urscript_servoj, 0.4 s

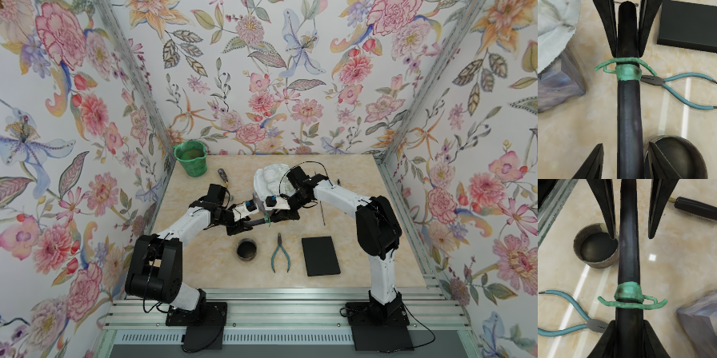R joints 33 119 94 -48 -42 -65, 317 37 116, -19 68 -71, 97 25 -2, 22. L joints -11 87 52 -33 40 56, 292 141 113, 17 -68 -72, -97 -26 1, 37. Camera -133 61 901, 64 0 -77, 0 -100 0
servoj([0.5733, 2.0846, 1.6361, -0.8387, -0.7345, -1.1378]) # right
rq_move(194) # right
servoj([-0.1968, 1.5138, 0.9060, -0.5809, 0.6907, 0.9721]) # left
rq_move(153) # left

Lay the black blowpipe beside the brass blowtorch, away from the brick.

servoj([0.5727, 2.0846, 1.6360, -0.8325, -0.7307, -1.1348]) # right
rq_move(93) # right
servoj([-0.1986, 1.5079, 0.8996, -0.5737, 0.6914, 0.9711]) # left
rq_move(255) # left
